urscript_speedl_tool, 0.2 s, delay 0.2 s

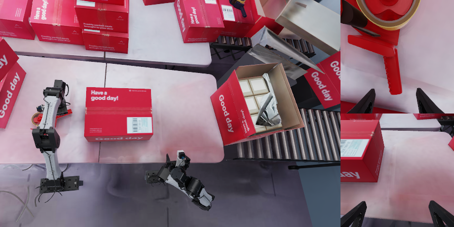R 320 1180 144, -10 52 85, 99 2 10, 95. L -375 1321 420, -13 99 -5, -35 0 94, 62. Camera 1415, 23 92 31, 97 -24 0

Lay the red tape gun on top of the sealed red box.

speedl(in_tool([0.000, 0.000, 0.000, 0.00, 0.00, 0.00]), a=5) # right
rq_move(0) # right
speedl(in_tool([0.006, -0.026, 0.092, 0.05, 0.22, 0.00]), a=5) # left
rq_move(89) # left
